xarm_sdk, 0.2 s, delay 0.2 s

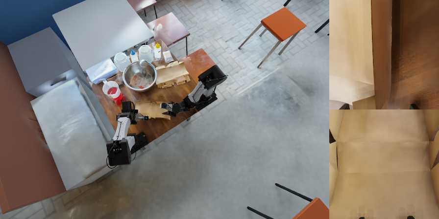R 84 -1 16, 47 63 -63, 80 -60 -1, 41. L 163 203 22, 20 -23 -95, -73 61 -30, 58. Camera -205 188 1128, 25 -17 -95, -55 -84 0
right.set_servo_cartesian([83.6, -0.8, 15.8, -179.5, -51.3, 52.7])
right.set_gripper_position(365)
left.set_servo_cartesian([162.9, 203.3, 22.2, -162.5, -2.6, -130.9])
left.set_gripper_position(520)

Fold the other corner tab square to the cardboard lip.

right.set_servo_cartesian([82.2, -5.4, 10.2, -180.7, -49.6, 54.0])
right.set_gripper_position(363)
left.set_servo_cartesian([147.7, 209.0, 27.8, -181.4, -0.4, -127.9])
left.set_gripper_position(525)
